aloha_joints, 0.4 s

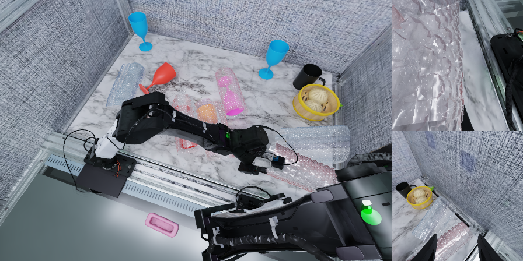R joints -60 39 86 -77 -14 -7, 107 -412 389, 62 -62 -49, -71 -71 -1, 50. L joints -71 130 88 -1 21 19, 132 -266 54, -11 -77 -63, -99 16 -1, 1. Camera -91 -80 710, 41 13 -90, 30 -95 0
[-1.238, 2.260, 1.536, -0.020, 0.366, 0.325, 0.01, -1.050, 0.683, 1.499, -1.341, -0.237, -0.131, 0.54]

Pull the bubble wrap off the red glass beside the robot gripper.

[-1.241, 2.269, 1.532, -0.026, 0.383, 0.326, 0.00, -1.032, 0.681, 1.507, -1.283, -0.251, -0.124, 0.54]
